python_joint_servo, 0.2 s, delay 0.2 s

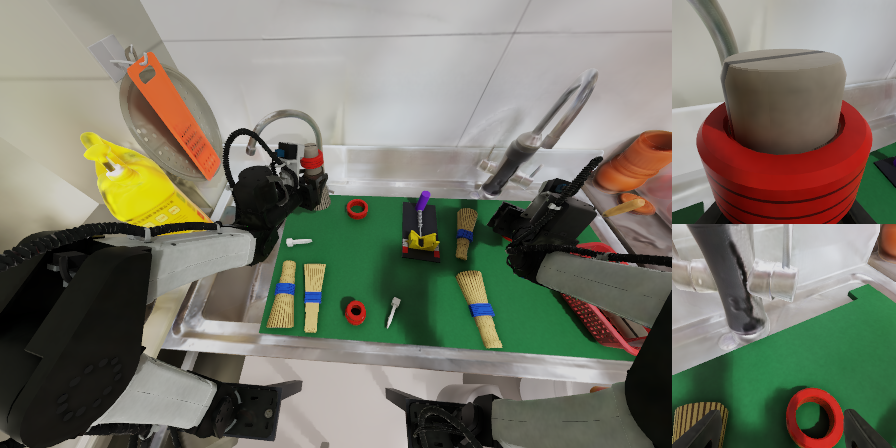R joints -22 100 46 27 5 3, 431 -422 100, 79 -42 -45, -47 -88 0, 74. L joints -11 100 48 43 16 -5, 478 91 174, 88 -45 -16, -43 -89 14, 53. Camera 78 -2 556, 55 7 -83, 7 -100 -3
right.servo_j([-0.385, 1.738, 0.796, 0.468, 0.093, 0.049])
right.gripper.move(0.074)
left.servo_j([-0.188, 1.747, 0.830, 0.748, 0.281, -0.090])
left.gripper.move(0.053)

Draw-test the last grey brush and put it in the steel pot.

right.servo_j([-0.463, 1.671, 0.865, 0.153, -0.562, -0.368])
right.gripper.move(0.075)
left.servo_j([-0.428, 1.503, 0.910, 0.042, 0.256, -0.394])
left.gripper.move(0.012)
